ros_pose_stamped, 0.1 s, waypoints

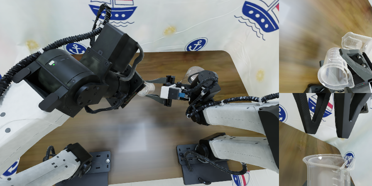R 216 -10 181, 17 99 0, 83 -14 55, 40. L 185 29 233, 32 -45 -83, 45 -70 55, 40. Camera -7 50 607, 43 -8 -90, -8 -100 5
right_pose: {position: {x: 0.2156, y: -0.0103, z: 0.1808}, orientation: {x: -0.389, y: -0.590, z: -0.649, w: 0.282}}
right_gripper: {position: 0.0405}
left_pose: {position: {x: 0.1852, y: 0.0291, z: 0.2331}, orientation: {x: 0.918, y: 0.273, z: 0.093, w: 0.272}}
left_gripper: {position: 0.0399}

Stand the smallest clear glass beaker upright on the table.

right_pose: {position: {x: 0.2160, y: -0.0103, z: 0.1805}, orientation: {x: -0.388, y: -0.590, z: -0.650, w: 0.281}}
right_gripper: {position: 0.0000}
left_pose: {position: {x: 0.1764, y: 0.0424, z: 0.2230}, orientation: {x: 0.930, y: 0.279, z: 0.087, w: 0.225}}
left_gripper: {position: 0.0397}
